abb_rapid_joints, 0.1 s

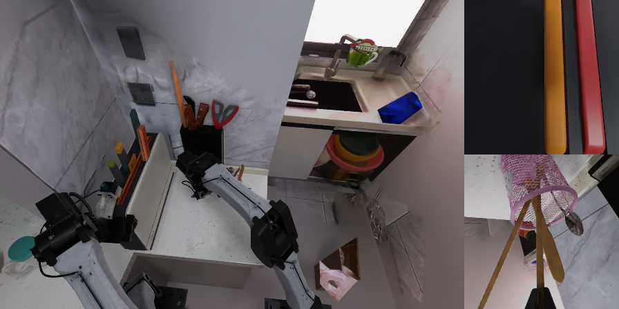R joints 49 126 119 -80 46 -71, 376 19 182, 56 -44 -70, 79 55 28, 6. L joints 50 52 61 -77 24 43, 164 321 225, 53 1 -85, 4 -100 1, 80. Camera -50 -3 851, 62 3 -78, 9 -100 3
T_ROB_R: MoveAbsJ [48.9,125.9,118.7,-80.2,45.5,-71.0], vmax, fine, tool0;
T_ROB_R: g_MoveTo 5.7;
T_ROB_L: MoveAbsJ [49.9,51.6,61.0,-77.2,23.5,42.8], vmax, fine, tool0;
T_ROB_L: g_MoveTo 80.2;

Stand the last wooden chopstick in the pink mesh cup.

T_ROB_R: MoveAbsJ [48.6,128.1,118.7,-80.3,45.3,-71.5], vmax, fine, tool0;
T_ROB_R: g_MoveTo 28.4;
T_ROB_L: MoveAbsJ [51.3,49.4,59.1,-71.6,27.6,45.4], vmax, fine, tool0;
T_ROB_L: g_MoveTo 38.6;
